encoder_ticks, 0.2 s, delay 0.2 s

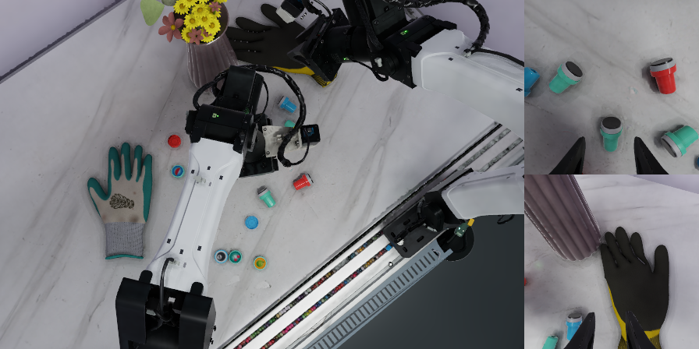R joints -4 86 50 -13 -20 -20, 388 -270 121, 63 29 -72, 40 -91 -2, 30. L joints -50 139 120 -63 18 69, 281 -117 55, -15 -31 -94, -86 51 -4, 47. Camera 151 -5 773, 14 -11 -98, -61 -79 0
2007,3031,2618,1895,1824,1818,30,1478,3629,3411,1331,2257,2833,47

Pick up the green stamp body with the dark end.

2007,3030,2618,1895,1824,1818,31,1472,3663,3429,1333,2258,2848,48
